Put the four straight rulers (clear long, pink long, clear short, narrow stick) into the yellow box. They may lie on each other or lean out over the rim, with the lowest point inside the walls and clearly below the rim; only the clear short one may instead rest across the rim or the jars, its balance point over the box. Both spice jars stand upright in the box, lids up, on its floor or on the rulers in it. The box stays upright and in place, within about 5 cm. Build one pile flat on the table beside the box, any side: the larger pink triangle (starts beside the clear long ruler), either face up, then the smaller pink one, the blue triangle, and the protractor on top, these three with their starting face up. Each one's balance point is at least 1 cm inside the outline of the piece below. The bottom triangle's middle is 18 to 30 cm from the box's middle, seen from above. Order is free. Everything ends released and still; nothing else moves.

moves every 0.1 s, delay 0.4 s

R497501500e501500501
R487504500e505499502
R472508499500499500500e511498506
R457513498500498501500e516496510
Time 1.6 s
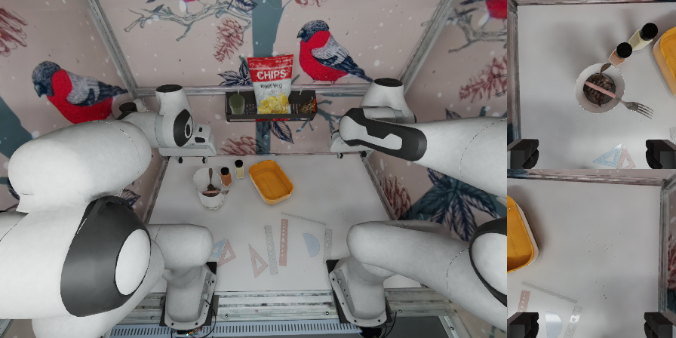C549 R589646386502600503600498505078e593564268 L441648383500600499600500500078e440563268

R448516495e519495514
R441518489500498501500e520495517
R435520481500498501500e521495520
R432522472500498501500e520495522
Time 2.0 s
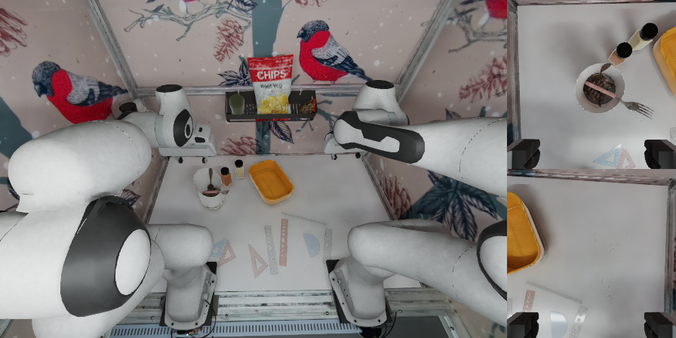C549 R579648385502600503600498507078e597564270 L441648383500600499600500500077e440563268

R431523464499498501500e517494526
R434523457499498501500e513494528
R439523450499498501500e509495528
R447523444499498501500e506496526
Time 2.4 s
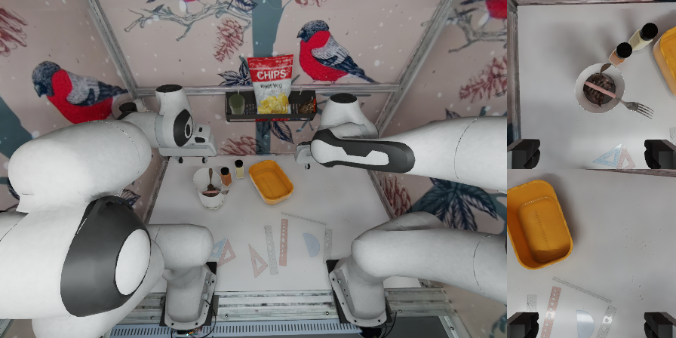C549 R552656377501600503599499511078e604562277 L441648383500600499600500500077e440563268

R454522441499498501500e503496525
R463519442499498501500e499496523
R471517446499498500500e497497520
R479515451e495497516
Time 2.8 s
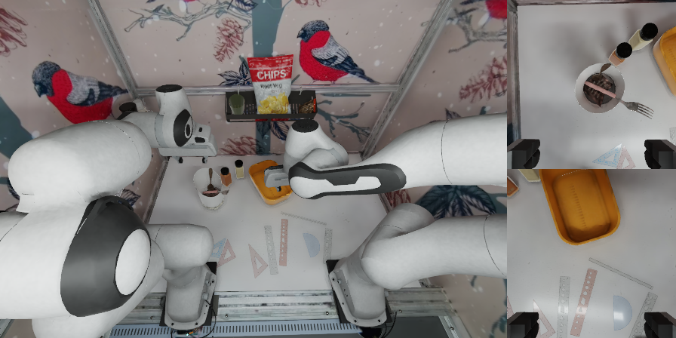C549 R527666356500600501599500515078e608560287 L441648383500600499600500500077e440563268

R485513460500499500500e495498513
R492509470e496499509
R496505483e498499505
R498502495e499500503
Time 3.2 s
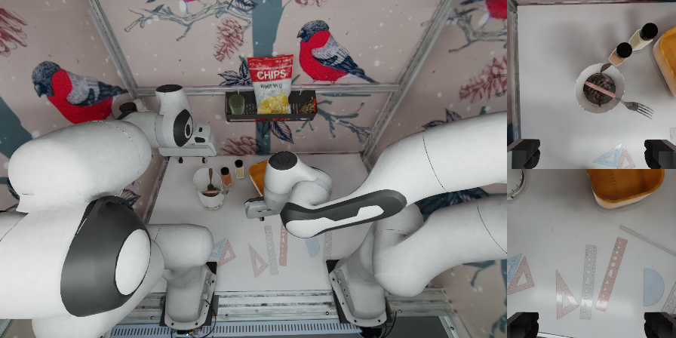C549 R514673333500600500598500518078e608559295 L441648383500600499600500500077e440563268

hold
hold
hold
hold
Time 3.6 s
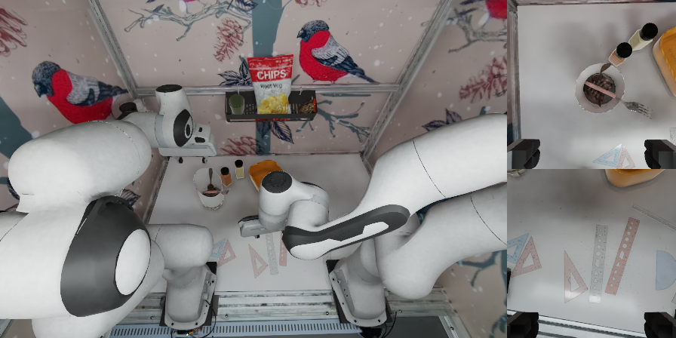C549 R512675324500600500598500518078e607558298 L441648383500600499600500500077e440563268

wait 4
R501513507500500500463
R502526514500501500463
R503535518500502500479
R502533518
R501529516500502500509
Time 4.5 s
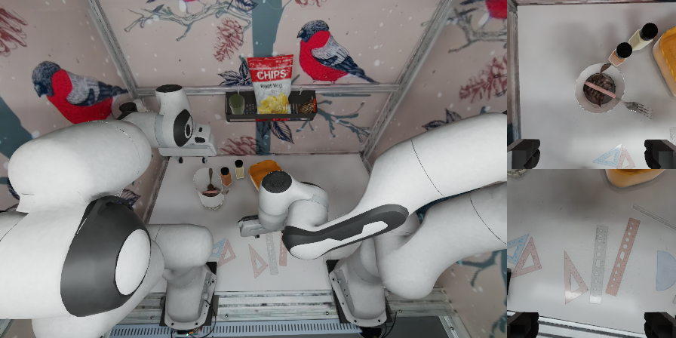C549 R512676325500600500598500518063e603558299 L441648383500600499600500500077e440563268

R502531517500503500500
R501531517
R501531517500502501500
R500517510
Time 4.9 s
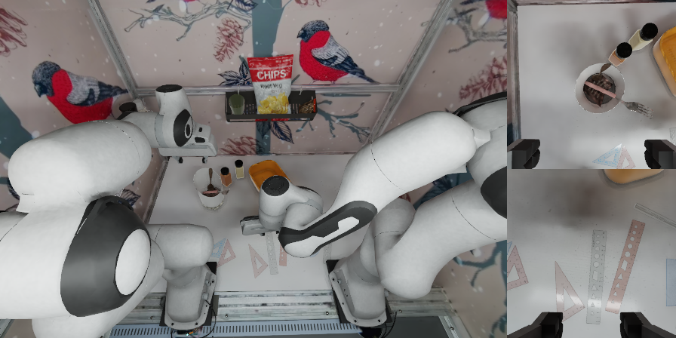C549 R513690332500600500599500515042e589557304 L441648383500600499600500500077e440563268

R500515509
R500514508499501500500
R502520510499502500500
R500513507
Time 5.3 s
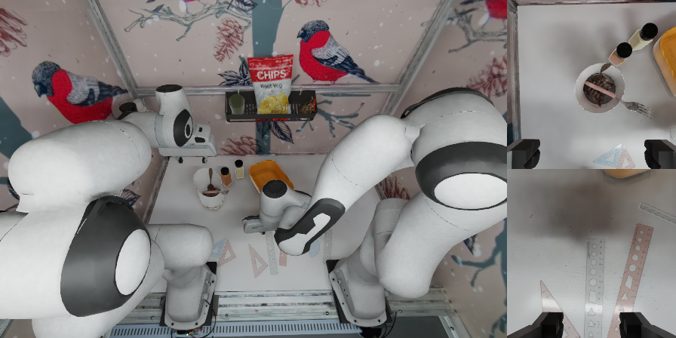C549 R514703338500600500599500512042e574559310 L441648383500600499600500500077e440563268

R499507504
R500507504
R501510506
R500509505
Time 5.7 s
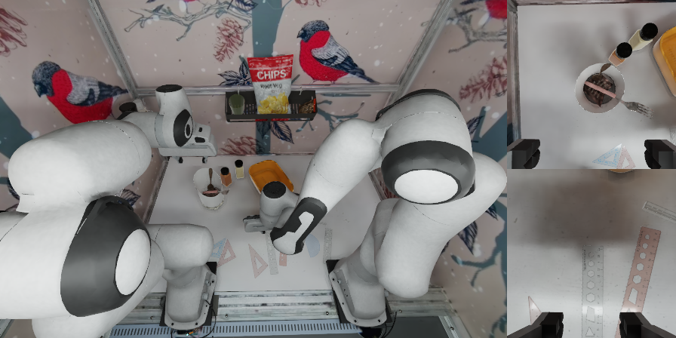C549 R514709341500600500599500510042e566562314 L441648383500600499600500500077e440563268

R500506503
R500505502500501500500
R500506503
R500506503
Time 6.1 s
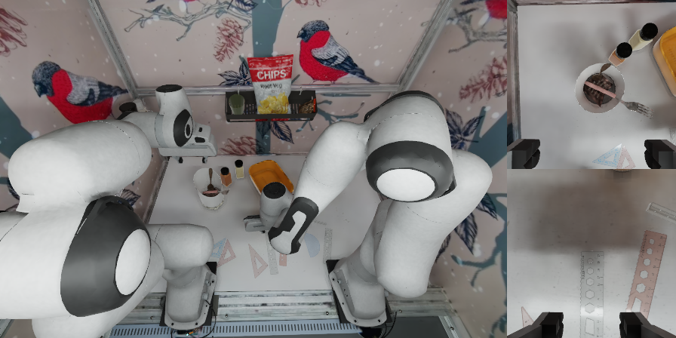C549 R514712343500600500599500510042e562564316 L441648383500600499600500500077e440563268

R500504502
hold
hold
hold
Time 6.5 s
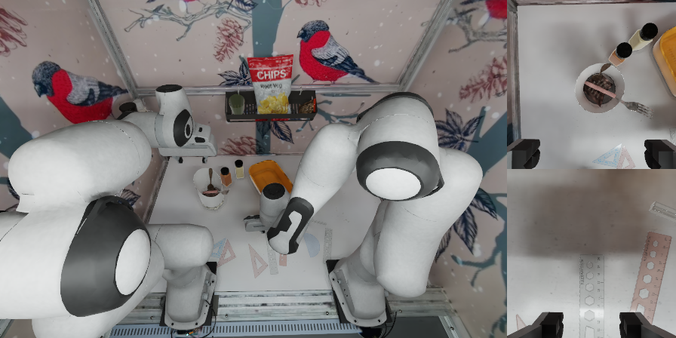C549 R514714344500600500600500509042e560565317 L441648383500600499600500500077e440563268

hold
hold
R500510501
R500518501
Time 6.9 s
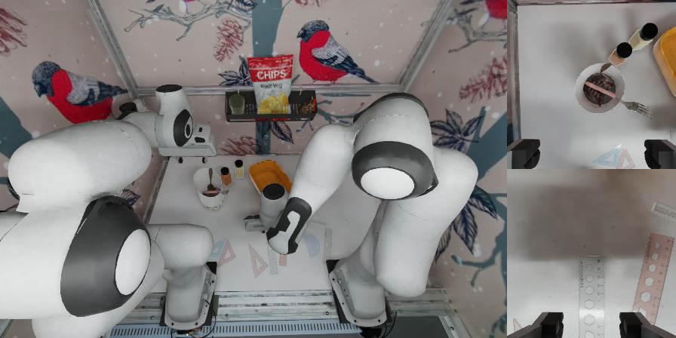C549 R514715344500600500600500509042e558566318 L441648383500600499600500500077e440563268

R499522501
R498512500
R498507500
R500508500
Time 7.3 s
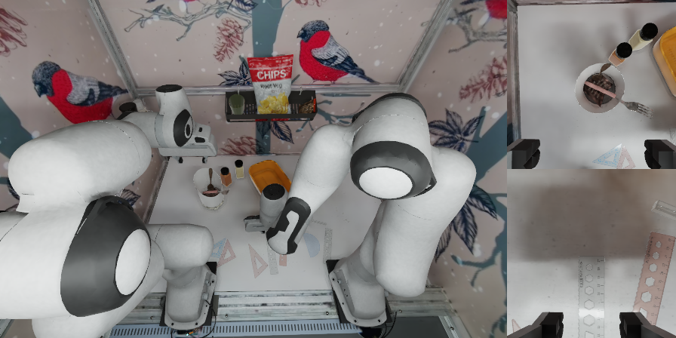C549 R514718344500600499600500509042e557567319 L441648383500600499600500500077e440563268

R500511501
R500510501
R499505500
R500504500
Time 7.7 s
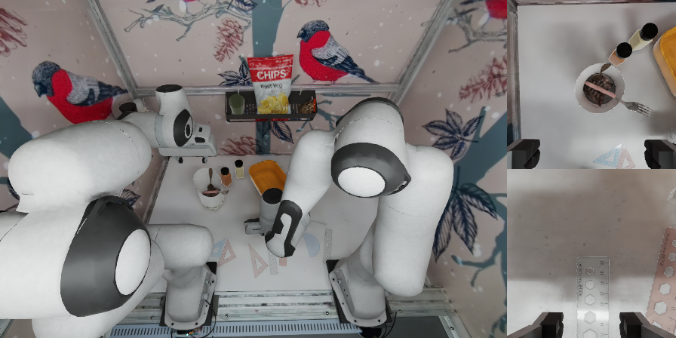C549 R514722344500600500600500509042e551571322 L441648383500600499600500500077e440563268

R499505500
R499505500
R499504500
R500503500
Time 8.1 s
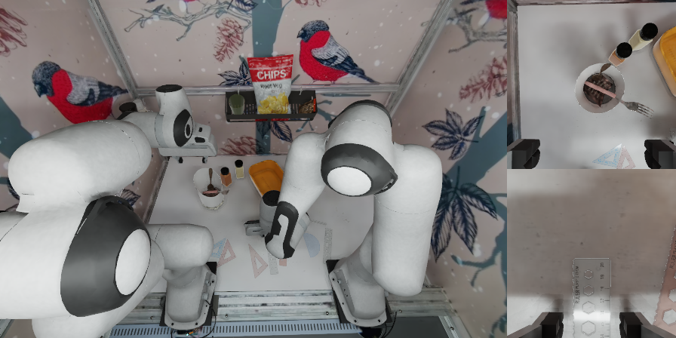C549 R514725344500600500600500509042e548573324 L441648383500600499600500500077e440563268

R500503500
R500503500
R499503501
R500502501
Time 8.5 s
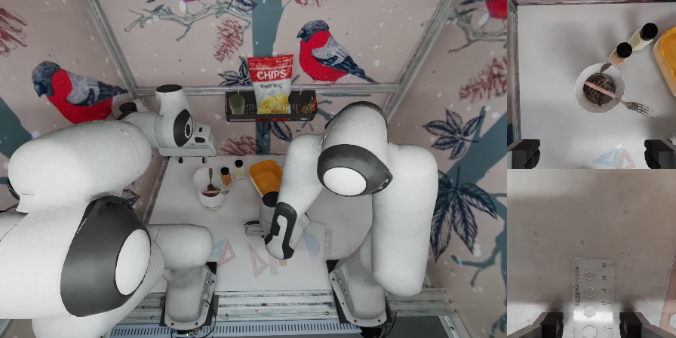C549 R514726344500600500600500509042e547574325 L441648383500600499600500500077e440563268

hold
hold
hold
hold
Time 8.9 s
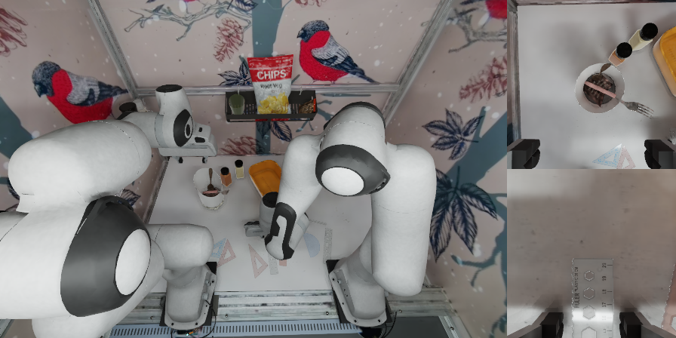C549 R514727344500600500600500509042e547574325 L441648383500600499600500500077e440563268

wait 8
R500502501500500500495
R500502501500500500495
R500502500500500500495
R500502499500500500495
R500502499500500500495
R499500499500500500495
R499500499500500500495
R500500499500500500495
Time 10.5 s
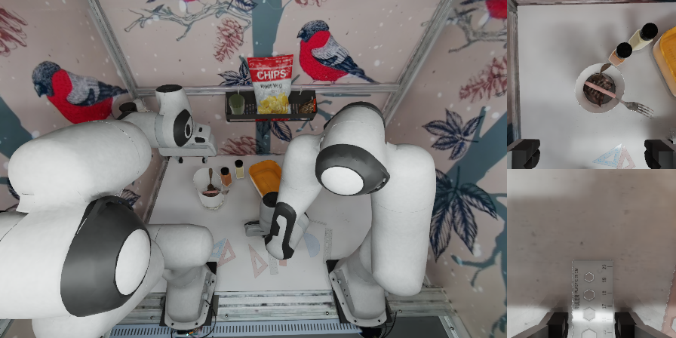C549 R514727345500600500600500509031e547574326 L441648383500600499600500500077e440563268

R500500499500500500508
R499492499
R499484499
R500472498
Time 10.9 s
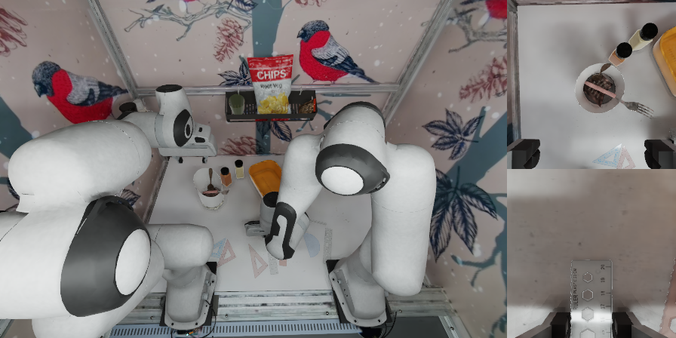C549 R514727345500600500600500509030e547574325 L441648383500600499600500500077e440563268

R502466498
R502462498
R502461499
R502475498
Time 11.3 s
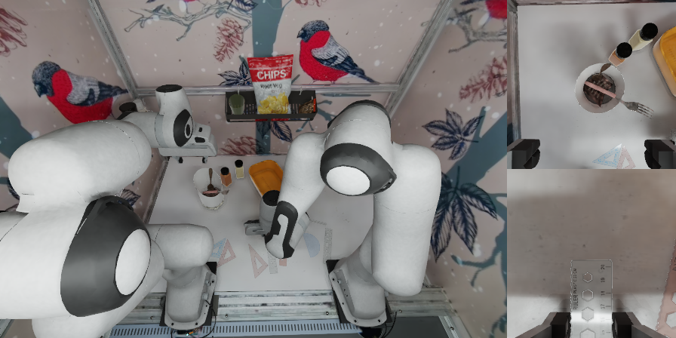C549 R514722345499600500600501509030e552571322 L441648383500600499600500500077e440563268

R503492498
R502503499
hold
R499497499
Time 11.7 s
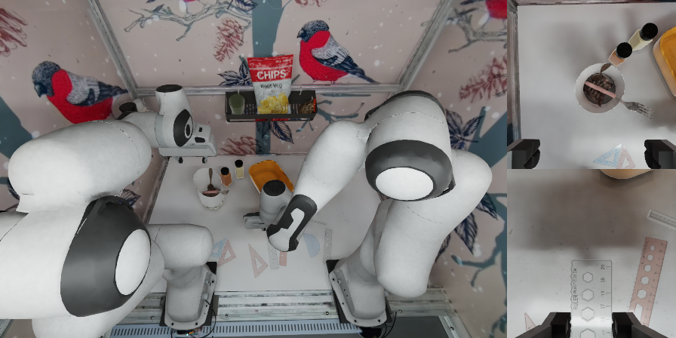C549 R514708345499600500600501509030e563563316 L441648383500600499600500500077e440563268

R500498498
hold
hold
hold
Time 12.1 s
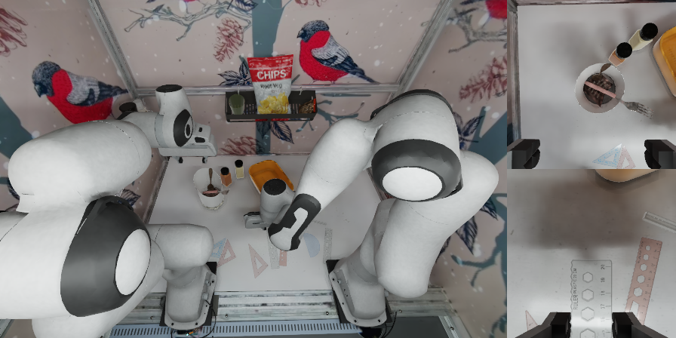C549 R514709345500600500600500509030e565562315 L441648383500600499600500500077e440563268

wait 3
R501486511500498500500
R501472523500496500500
R502475534500496500500
R503490535500496499500
R502504534500495499500
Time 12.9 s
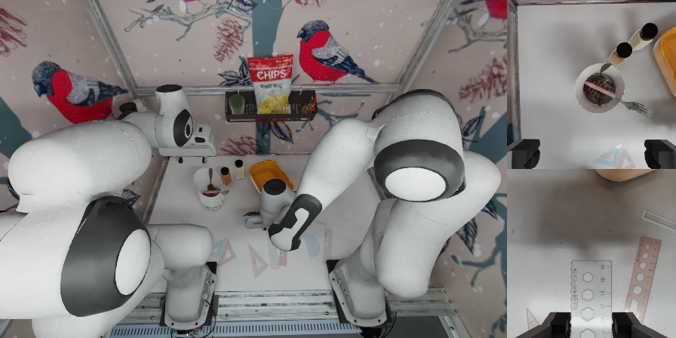C549 R514707345500600500599500510030e568562315 L441648383500600499600500500077e440563268

R500502535500495500500
R500499537499496501500
R501500536499496500500
R500502535500495500500
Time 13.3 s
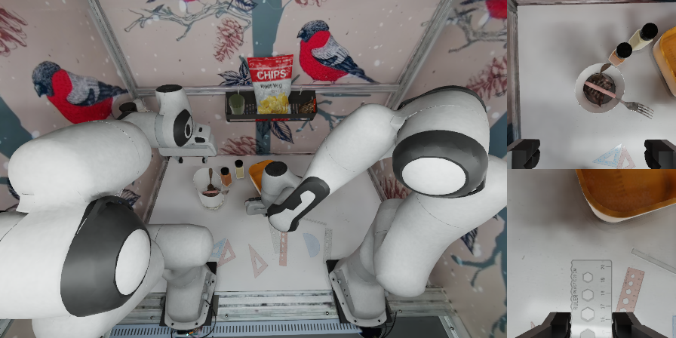C549 R515700357500600500599500515030e573560315 L441648383500600499600500500077e440563268

R500501535500495500500
R501501535499496500500
R501500536499496500500
R500501536499495500500
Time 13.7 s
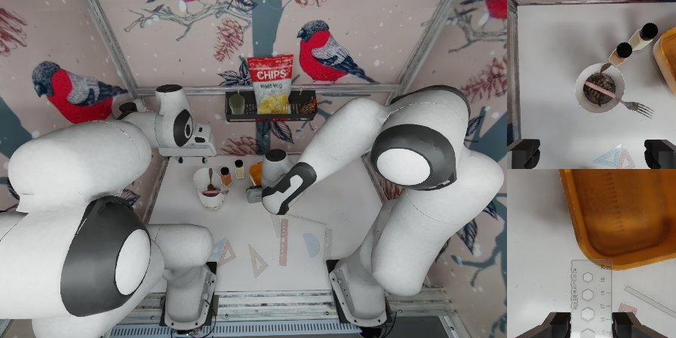C549 R516700374500600500597500523030e569562321 L441648383500600499600500500077e440563268

R500501534500495500500
R501501535500496500500
R501501535499496500500
R501501535499495500500
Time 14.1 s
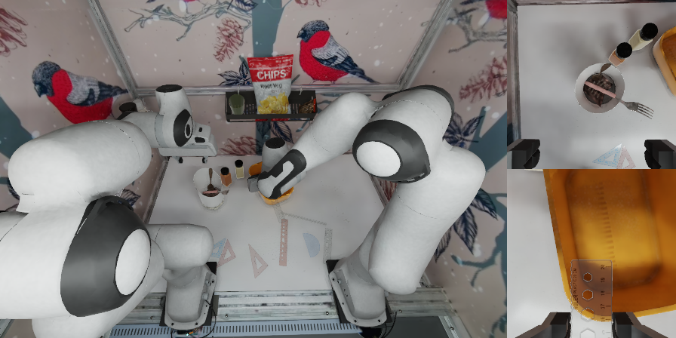C549 R516700387500600500596500528030e566564325 L441648383500600499600500500077e440563268

R499501536499495501500
R499501535500495501500
R500501535499496500500
R500503535499496500500
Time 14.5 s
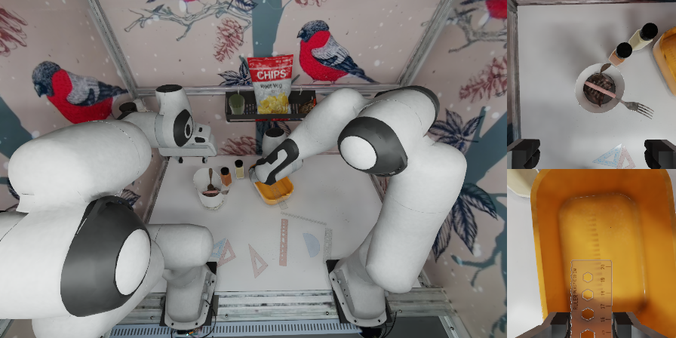C549 R518700403501600500594499535030e563568332 L441648383500600499600500500077e440563268

R499506535499496500500
R499516529
R499525522
R498530510
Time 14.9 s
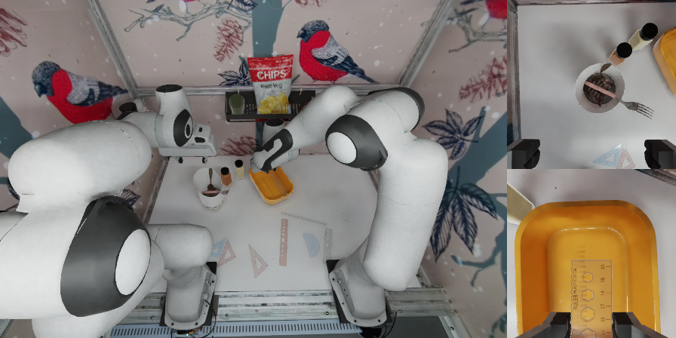C549 R518700418501600500591499541030e560573339 L441648383500600499600500500077e440563268

R497527504
R498521499
R498511500
R499510502
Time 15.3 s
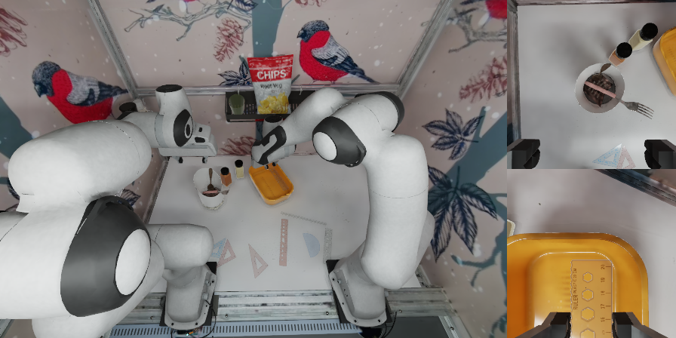C549 R518708427501600500590499543030e557579346 L441648383500600499600500500077e440563268

R498510502
R498513501
R498511500
R499509500
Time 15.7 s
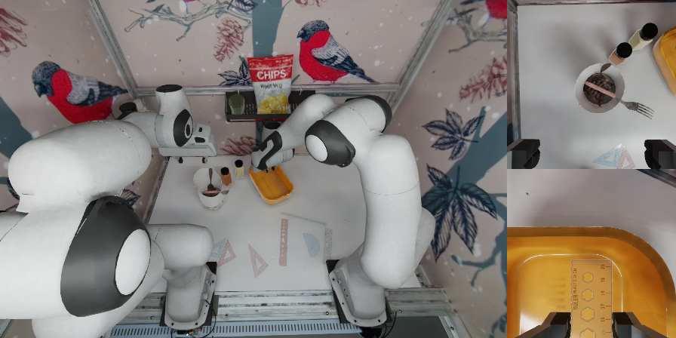C549 R518713427501600500590499543030e554583349 L441648383500600499600500500077e440563268

R499509501
R499510501
R498509501
R498505501
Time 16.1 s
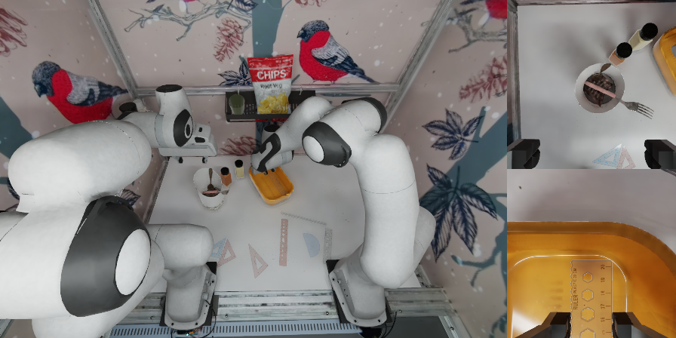C549 R518717426501600500590499543030e553585351 L441648383500600499600500500077e440563268

R499502501
hold
hold
R499502500
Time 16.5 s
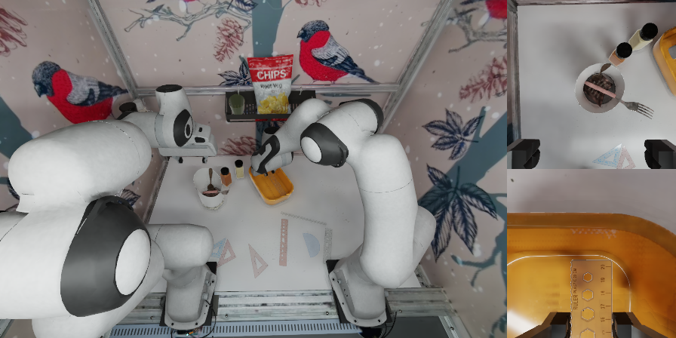C549 R518720427501600500590499543030e553587352 L441648383500600499600500500077e440563268

R499502500
R499501500
hold
hold
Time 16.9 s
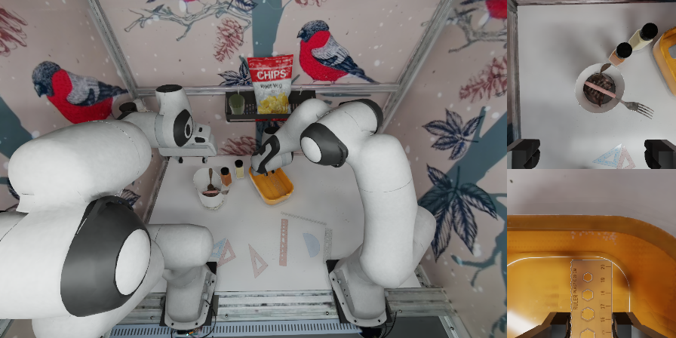C549 R518720427501600500590499543030e553587352 L441648383500600499600500500077e440563268

hold
hold
R500500500500500501514
R500500500500500501513
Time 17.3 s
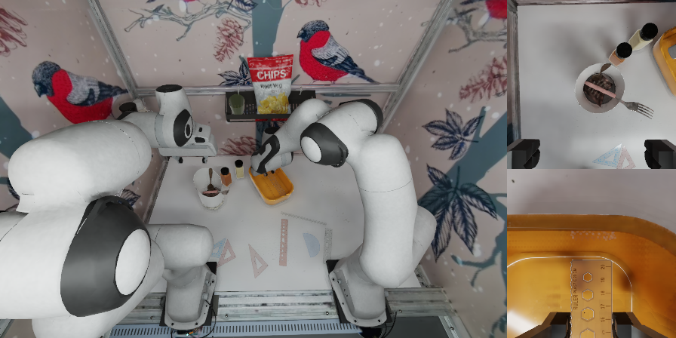C549 R518720427500600500590500543030e553587352 L441648383500600499600500500077e440563268

R500500500500500500509
hold
hold
hold
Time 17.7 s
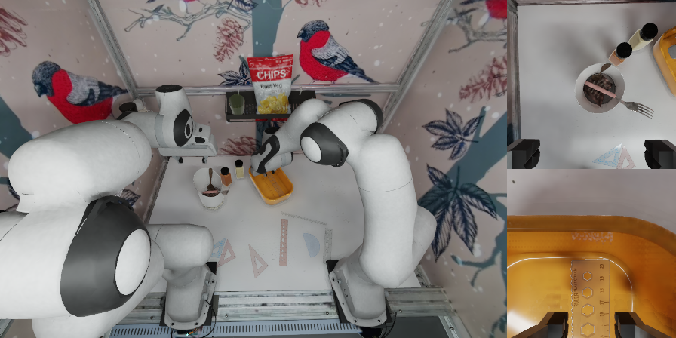C549 R518720427500600500590501543044e553587352 L441648383500600499600500500077e440563268

R501489500
R500478500
R500466499
R501464498
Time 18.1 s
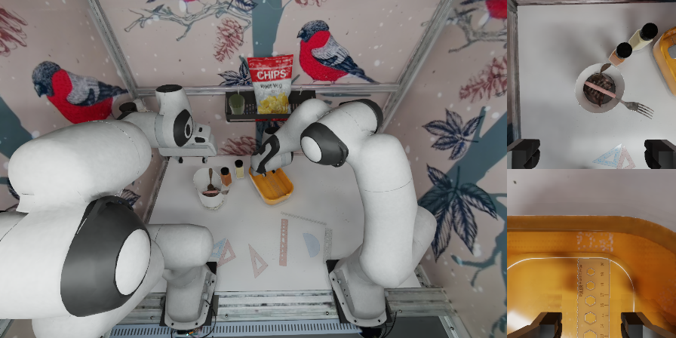C549 R518720427500600500590500543043e553586352 L441648383500600499600500500077e440563268

R500471485
R497478472500501500500
R496489463
R496495465501502500500
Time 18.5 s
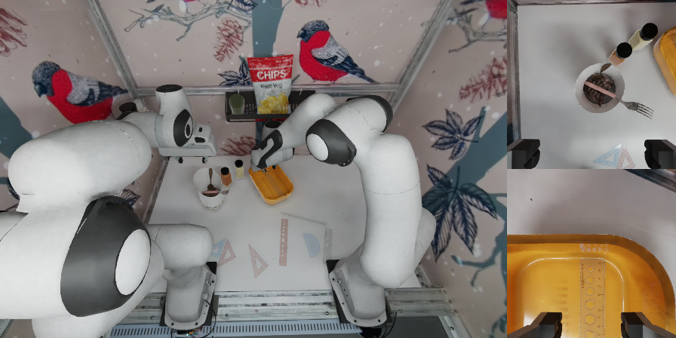C549 R518711427500600500590500543043e556582348 L441648383500600499600500500077e440563268

R498500467500503500500
R497500466
R496499465501502500500
R496499465
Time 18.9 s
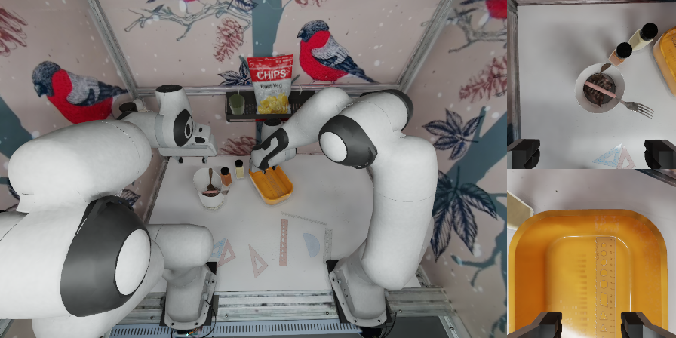C549 R516703416500600499591501542043e559574340 L441648383500600499600500500077e440563268

R496499465501502500500
R497499466500503500500
R497499466
R496499466500502500500
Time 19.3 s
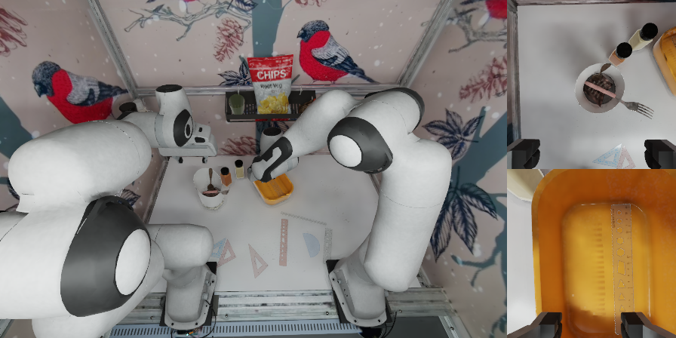C549 R514703400500600500592500539043e561570333 L441648383500600499600500500077e440563268

R496499465
R496499465501502501500
R496499465501503501500
R496499465
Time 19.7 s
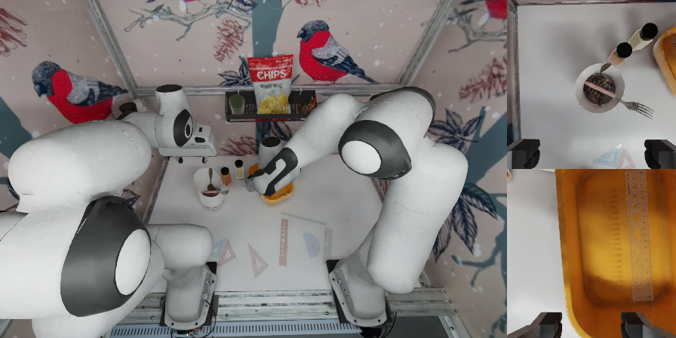C549 R513703386500600499594500535043e563566327 L441648383500600499600500500077e440563268

R496499466500502500500
R496499467
R496500466501502500500
R496499465501503500500
